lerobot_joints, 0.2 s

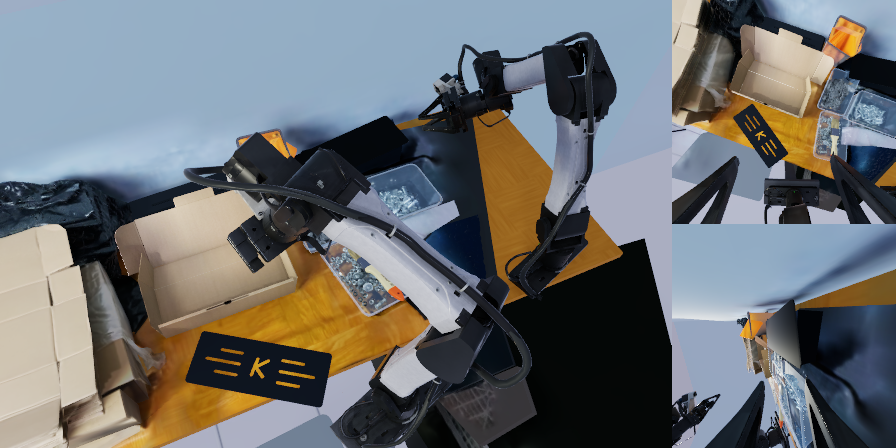R joints -28 115 67 -23 -65 18, 415 -278 94, 56 73 -39, -19 -35 -92, 39. L joints 14 77 99 -85 7 11, 268 277 321, 47 0 -88, 2 -100 1, 92. Camera -134 499 999, 43 -38 -82, -67 -75 0
{"right_j1.pos": -28.1, "right_j2.pos": 114.6, "right_j3.pos": 66.9, "right_j4.pos": -22.7, "right_j5.pos": -64.9, "right_j6.pos": 18.4, "right_grip.pos": 42, "left_j1.pos": 13.5, "left_j2.pos": 76.6, "left_j3.pos": 99.0, "left_j4.pos": -85.5, "left_j5.pos": 6.8, "left_j6.pos": 10.8, "left_grip.pos": 100}

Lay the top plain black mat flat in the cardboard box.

{"right_j1.pos": -29.0, "right_j2.pos": 117.0, "right_j3.pos": 65.7, "right_j4.pos": -20.0, "right_j5.pos": -70.6, "right_j6.pos": 19.7, "right_grip.pos": 42, "left_j1.pos": 13.5, "left_j2.pos": 76.6, "left_j3.pos": 99.0, "left_j4.pos": -85.5, "left_j5.pos": 6.8, "left_j6.pos": 10.8, "left_grip.pos": 100}
